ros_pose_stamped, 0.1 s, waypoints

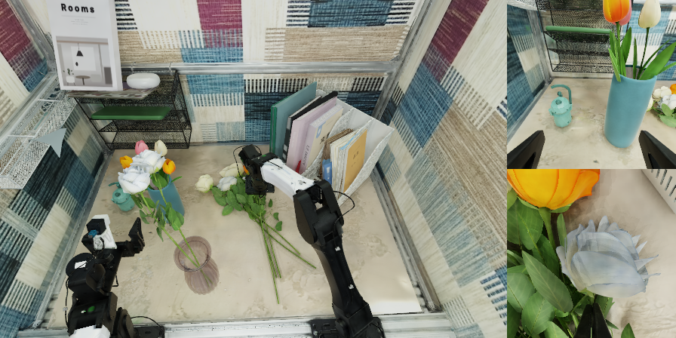R 470 -82 37, 29 -2 -96, -5 -100 1, 4. L 265 324 197, 100 1 -10, 1 -100 0, 92. Camera -109 -34 886, 63 -3 -78, -4 -100 0
right_pose: {position: {x: 0.4696, y: -0.0824, z: 0.0371}, orientation: {x: 0.989, y: -0.022, z: 0.145, w: 0.007}}
right_gripper: {position: 0.0040}
left_pose: {position: {x: 0.2654, y: 0.3242, z: 0.1966}, orientation: {x: -0.740, y: -0.006, z: -0.672, w: 0.002}}
left_gripper: {position: 0.0924}

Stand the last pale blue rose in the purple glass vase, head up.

right_pose: {position: {x: 0.4702, y: -0.0813, z: 0.0973}, orientation: {x: 0.989, y: -0.022, z: 0.148, w: 0.004}}
right_gripper: {position: 0.0000}
left_pose: {position: {x: 0.2654, y: 0.3238, z: 0.1966}, orientation: {x: -0.741, y: -0.004, z: -0.672, w: 0.003}}
